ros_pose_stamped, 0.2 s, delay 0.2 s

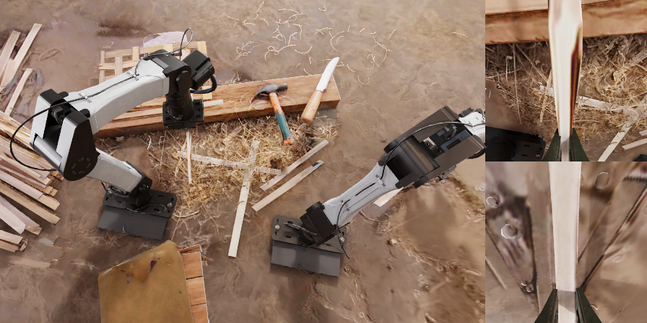R 236 -523 42, -4 5 -100, -65 -76 -1, 18. L 197 139 125, 2 -1 -100, 29 -96 1, 9. Camera -203 -81 872, 41 7 -91, 20 -98 2
right_pose: {position: {x: 0.2357, y: -0.5228, z: 0.0423}, orientation: {x: -0.937, y: 0.349, z: 0.028, w: 0.015}}
right_gripper: {position: 0.0184}
left_pose: {position: {x: 0.1967, y: 0.1385, z: 0.1248}, orientation: {x: 0.989, y: 0.145, z: 0.008, w: 0.006}}
left_gripper: {position: 0.0089}

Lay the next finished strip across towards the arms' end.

right_pose: {position: {x: 0.2412, y: -0.5270, z: 0.0600}, orientation: {x: -0.939, y: 0.345, z: 0.003, w: 0.003}}
right_gripper: {position: 0.0000}
left_pose: {position: {x: 0.1520, y: 0.0876, z: 0.1165}, orientation: {x: 0.996, y: 0.090, z: -0.004, w: -0.003}}
left_gripper: {position: 0.0000}
